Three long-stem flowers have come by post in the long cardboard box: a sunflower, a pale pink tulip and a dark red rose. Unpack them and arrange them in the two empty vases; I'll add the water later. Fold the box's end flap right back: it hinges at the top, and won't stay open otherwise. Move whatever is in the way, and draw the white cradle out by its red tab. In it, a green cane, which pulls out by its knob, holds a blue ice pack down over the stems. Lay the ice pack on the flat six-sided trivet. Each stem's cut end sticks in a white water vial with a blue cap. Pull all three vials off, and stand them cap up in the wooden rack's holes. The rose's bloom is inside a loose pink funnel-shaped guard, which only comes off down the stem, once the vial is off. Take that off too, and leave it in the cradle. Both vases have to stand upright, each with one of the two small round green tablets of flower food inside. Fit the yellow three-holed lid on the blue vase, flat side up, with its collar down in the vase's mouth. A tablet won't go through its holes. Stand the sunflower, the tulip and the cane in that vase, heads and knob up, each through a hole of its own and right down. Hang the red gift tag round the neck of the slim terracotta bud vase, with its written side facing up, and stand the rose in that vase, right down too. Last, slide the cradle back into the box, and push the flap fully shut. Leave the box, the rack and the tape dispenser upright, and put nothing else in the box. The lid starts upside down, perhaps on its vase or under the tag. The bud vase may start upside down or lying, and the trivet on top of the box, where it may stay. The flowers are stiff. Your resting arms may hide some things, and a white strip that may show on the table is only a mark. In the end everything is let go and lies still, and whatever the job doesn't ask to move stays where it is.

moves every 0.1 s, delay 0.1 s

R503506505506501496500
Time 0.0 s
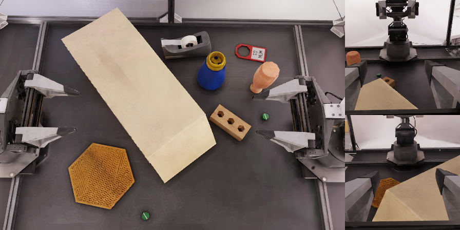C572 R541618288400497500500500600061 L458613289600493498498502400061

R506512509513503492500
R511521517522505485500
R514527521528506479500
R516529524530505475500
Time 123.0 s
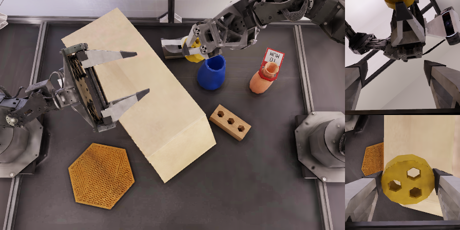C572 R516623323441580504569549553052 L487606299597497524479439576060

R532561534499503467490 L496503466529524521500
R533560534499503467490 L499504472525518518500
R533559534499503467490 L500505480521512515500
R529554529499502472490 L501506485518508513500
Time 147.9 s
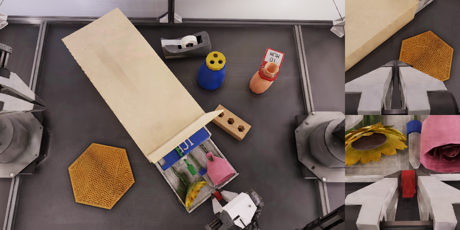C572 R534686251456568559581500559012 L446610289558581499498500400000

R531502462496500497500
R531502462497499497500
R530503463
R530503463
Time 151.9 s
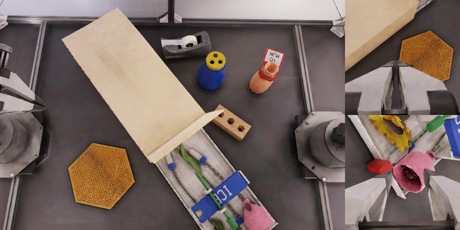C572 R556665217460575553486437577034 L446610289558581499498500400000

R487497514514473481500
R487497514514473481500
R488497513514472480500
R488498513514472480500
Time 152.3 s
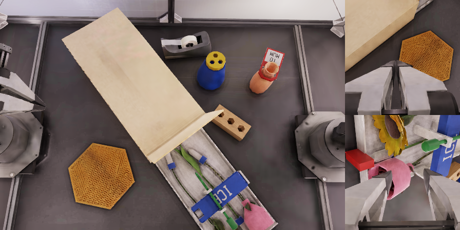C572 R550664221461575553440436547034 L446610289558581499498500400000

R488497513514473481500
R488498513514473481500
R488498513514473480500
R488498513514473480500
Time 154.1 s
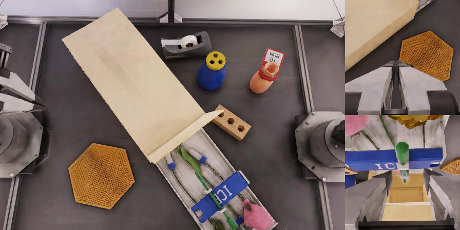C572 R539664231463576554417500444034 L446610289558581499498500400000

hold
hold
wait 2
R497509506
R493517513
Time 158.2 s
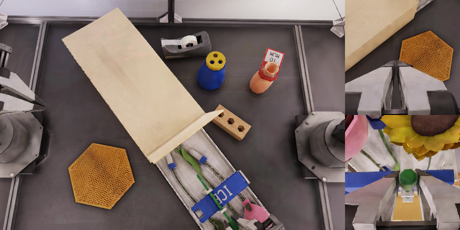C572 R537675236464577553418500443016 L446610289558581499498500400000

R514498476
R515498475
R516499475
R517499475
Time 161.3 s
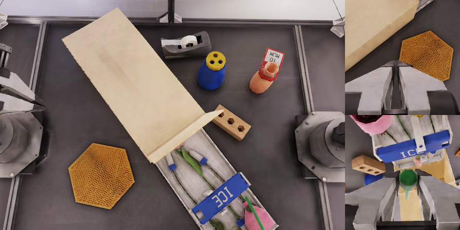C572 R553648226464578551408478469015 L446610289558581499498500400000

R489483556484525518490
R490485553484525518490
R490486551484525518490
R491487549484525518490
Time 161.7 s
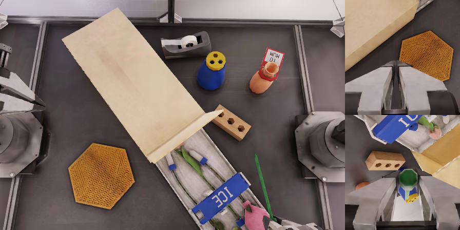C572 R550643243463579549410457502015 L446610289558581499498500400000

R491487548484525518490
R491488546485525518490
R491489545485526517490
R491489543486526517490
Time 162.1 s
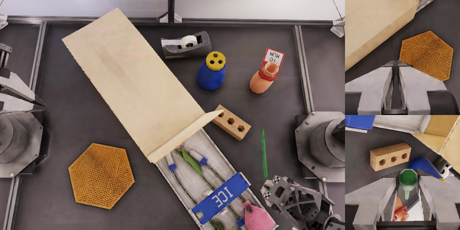C572 R548637262460580545432441544015 L446610289558581499498500400000

R491490543486527518490
R490490542487527518490
R491490542488527518490
R491490541489527518490
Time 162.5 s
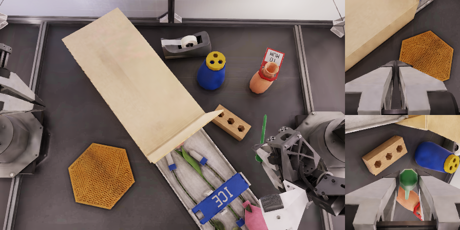C572 R546634276459579546463440570015 L446610289558581499498500400000

R491490542490527517490
R490490542490527518490
R490491542491528518490
R490490542492528518490
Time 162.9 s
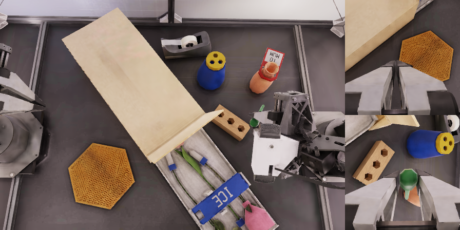C572 R544629294459576551510448585015 L446610289558581499498500400000

R490489542492528518490
R488487543492528519490
R487484544493528521490
R486484545494528521490
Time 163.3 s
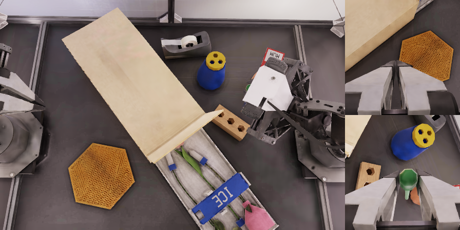C572 R542626309463572558551464578015 L446610289558581499498500400000

R486484546495528520490
R485484547495527521490
R485484549496527521490
R485487552497527519490
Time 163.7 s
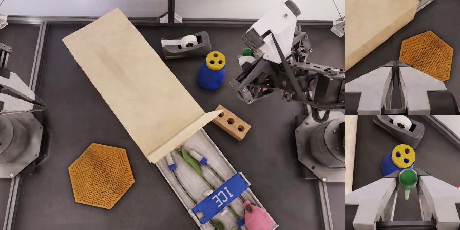C572 R540622323467568565580483558015 L446610289558581499498500400000

R485490555497528516490
R488504539498519510490
R491516523499510505490
R493513508500502502490
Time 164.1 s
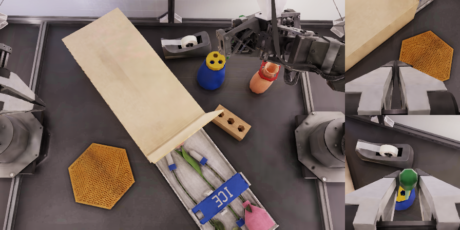C572 R538622339476566571595500531015 L446610289558581499498500400000

R495508502
R498505502
R498503502
R497504502
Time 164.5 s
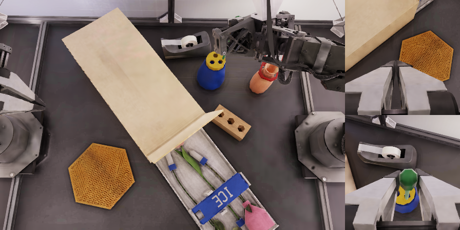C572 R537624340476566571595502530015 L446610289558581499498500400000

R498504502
R498503502
R498503502
R498503501
R498503501
R498503501
R498503501
R498503502
R498509503
R497514504
R497517504
R498518505
R498514504501500498490
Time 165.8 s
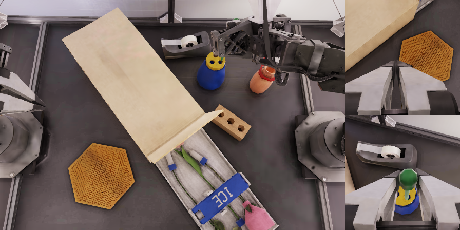C572 R537628341476566571595502530015 L446610289558581499498500400000

R498509503
R498506501
R498504501
R498502501
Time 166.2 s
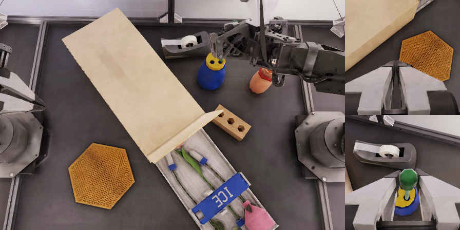C572 R537629341477566571596502529015 L446610289558581499498500400000

R498499501
R498499501
R497499501
R497499501
R497499501
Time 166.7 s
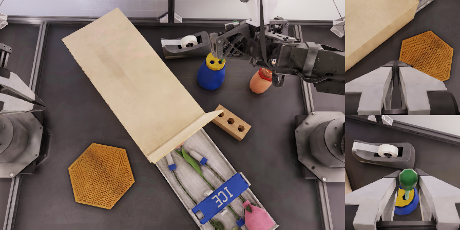C572 R537630341478566571596501529015 L446610289558581499498500400000

R497499501
R497498501
R497498501
R497499501
R497498501
R497498501
R496499501
R496499501
R497498501
R495498501
R493498501
R493498501
R494498501
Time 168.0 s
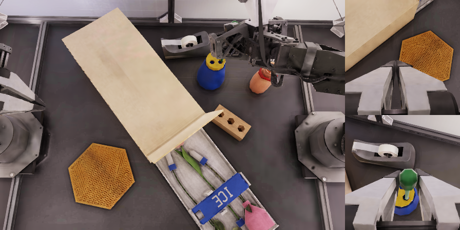C572 R536630341478566571596501529015 L446610289558581499498500400000

R498498500
R500498500
R500498500
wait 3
R500506500
R500512499
R500514499
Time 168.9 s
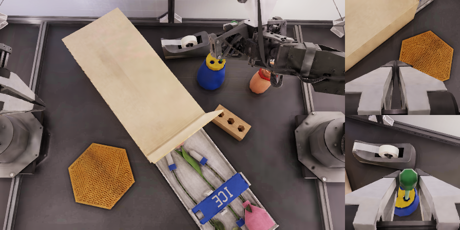C572 R536630341477566572595501530015 L446610289558581499498500400000

R499514499
R499508499
R498503499
R498502500
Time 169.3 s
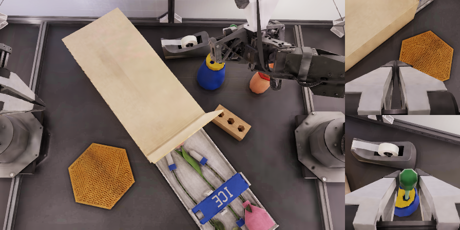C572 R537633341477566572595501530015 L446610289558581499498500400000

R498501499
R498501499
R498502499
R497502499
R498502500
R497502499
R498502499
R498502499
R497502499
R497502499
R497502499
R498501499
R498501499
hold
R498501500
R497512498
R496522496500499499490
R498528496
R499531497
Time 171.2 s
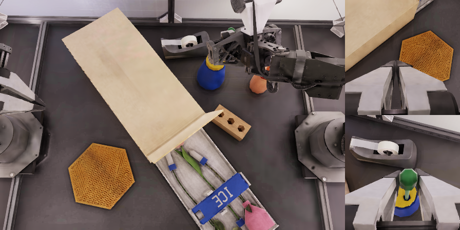C572 R536637341477566572596501530015 L446610289558581499498500400000

R500531498500499498490
R500531497
R500531498500500497490
R501531497
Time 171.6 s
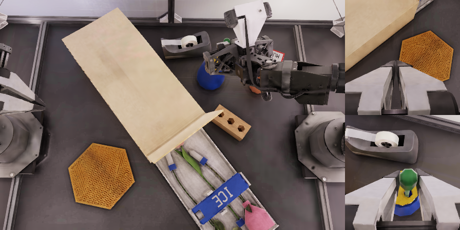C572 R536647341478566572596500530015 L446610289558581499498500400000

R501528497
R501526497
R502517499
R502507501501500499490
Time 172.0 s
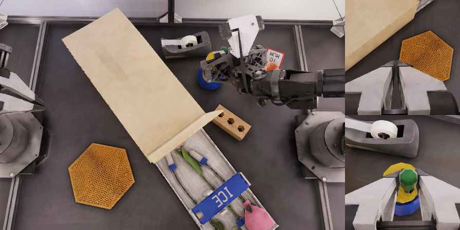C572 R535656340478566572595499530015 L446610289558581499498500400000

R503503501
R503503500
R503504500
R503504500
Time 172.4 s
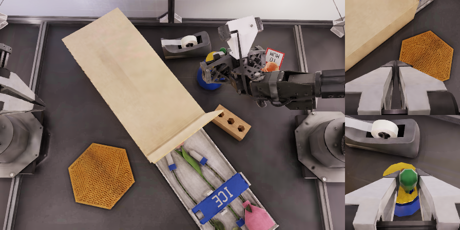C572 R535656341478566572595498530015 L446610289558581499498500400000

R503503499
R502503499
R502503499
R503503500
R503503500
R502503499
R502503499
R502503499
R503503500
R503503500500501499516
R502503499500500499516
R502503499500500499512
R502503500
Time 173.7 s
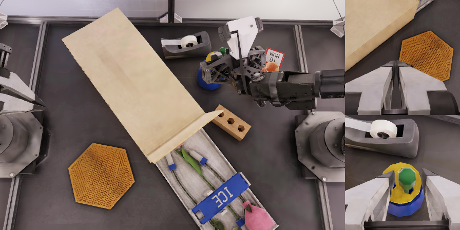C572 R536656341479566573596498530029 L446610289558581499498500400000

R502502499
R502502499
R501502499
R502502499
R502502499
R501502500
R502502499
R501502500
R501502500
R501502500
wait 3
R501501499
hold
hold
R501500500499500500478
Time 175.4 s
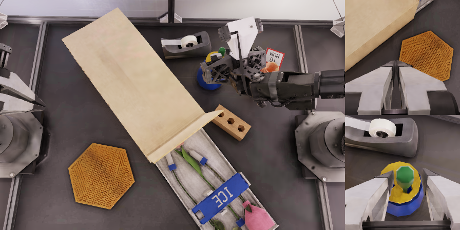C572 R536656341479566573595498530030 L446610289558581499498500400000

R501500500499500500478
R500500500500500500489
R500500500500500500494
R500500500500500500494
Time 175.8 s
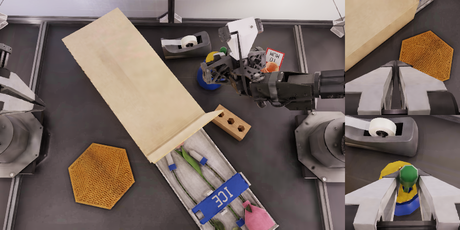C572 R536657341479566572596498529015 L446610289558581499498500400000

R500500500500500500494
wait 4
R502496501499500501490
R504492503498501503490
R505492504495501505490
R505494506492501507490
R504501504493501505490
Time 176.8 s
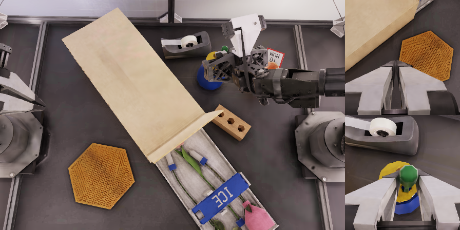C572 R537656341477568570596502529015 L446610289558581499498500400000

R502507503495501503490
R500508499
R499510497499499500490
R499507498
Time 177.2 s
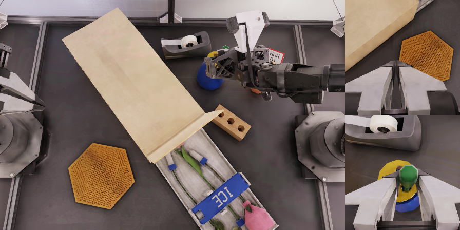C572 R537658341475571566596507528015 L446610289558581499498500400000

R498502499
hold
hold
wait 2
R499499499500499501516
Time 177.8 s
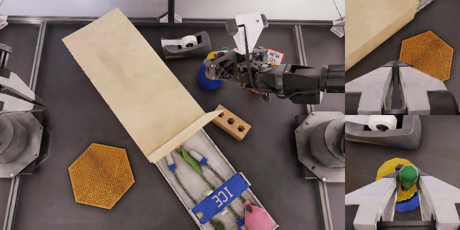C572 R537659341475571566596507528015 L446610289558581499498500400000

R500500499500500500516
R500499500500500500512
hold
hold
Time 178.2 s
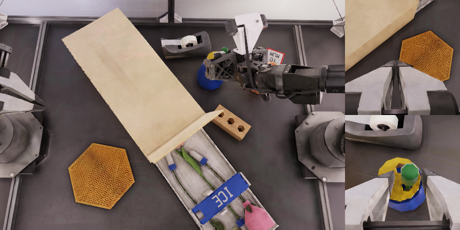C572 R537659341475571566596507529029 L446610289558581499498500400000

hold
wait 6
R505497488500500501529
R510495475500500501529
R515494458500497500516
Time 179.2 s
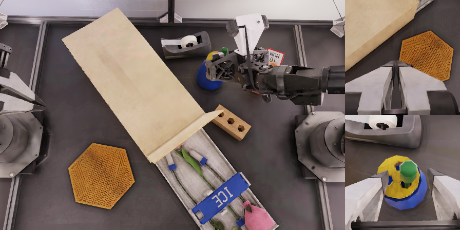C572 R538658338475571566596508528056 L446610289558581499498500400000

R518495449500495500500
R513500446500481501500
R507505447500469501500
R502508450501462501500
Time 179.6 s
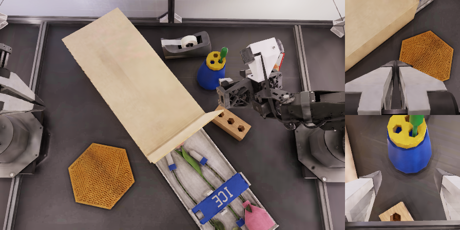C572 R541657319461570559588509547057 L446610289558581499498500400000

R500510452501459501500
R498511451502458502500
R498512449502459503500
R499513447503459503500
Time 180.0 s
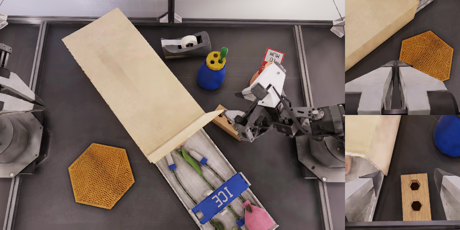C572 R540659305437568538559509580057 L446610289558581499498500400000

R499513445503458502500
R499513444504458502500
R500514443503459503500
R501514441502459503500
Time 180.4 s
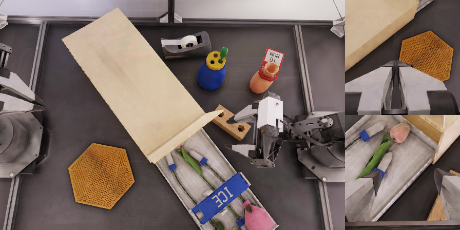C572 R537661284422562501504505600057 L446610289558581499498500400000

R502516440501459502500
R502515442500460503500
R502514445499463503500
R502511458498473502500
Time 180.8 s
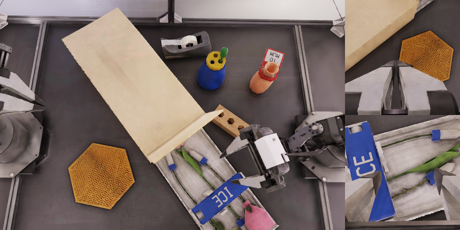C572 R536665266426560469461500592057 L446610289558581499498500400000

R500506470497481501500
R498502483497490501500
R498501492498495500500
R498500497
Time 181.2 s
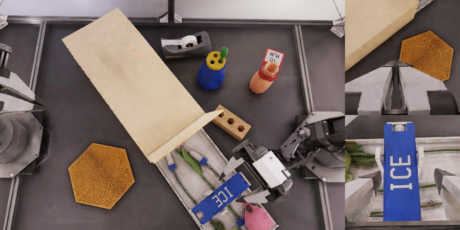C572 R537667256434558452441499581057 L446610289558581499498500400000

R497499498
R497500499
R497499499
R497500500
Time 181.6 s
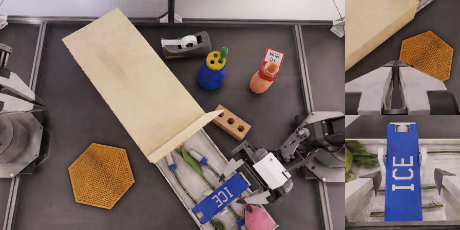C572 R537667256435558452440499580057 L446610289558581499498500400000

R497499499
R497500500
R498500500
R498500500
R497499500
R497500500
R498500500
R495510495
R492519491
R493525488498500499500
R493525489497500498500
R492522491497501498500
